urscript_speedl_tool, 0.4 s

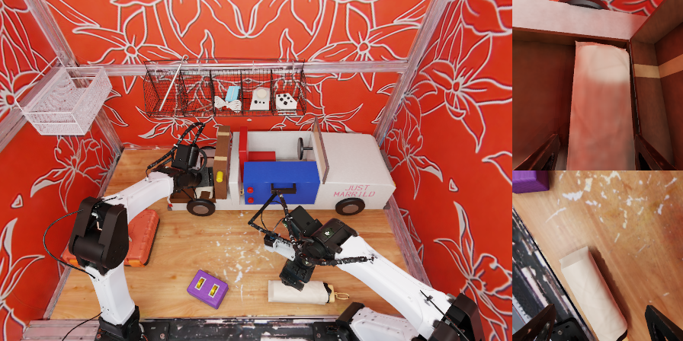R 93 748 273, -27 96 6, 48 8 87, 86. L -201 758 611, 16 77 61, 98 -18 -3, 69. Camera 874, -1 76 65, 100 1 0

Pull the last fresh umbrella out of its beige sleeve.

speedl(in_tool([-0.014, -0.017, 0.023, -0.01, -0.22, -0.27]), a=5) # right
rq_move(14) # right
speedl(in_tool([-0.001, -0.001, 0.000, 0.00, 0.00, 0.00]), a=5) # left
rq_move(66) # left
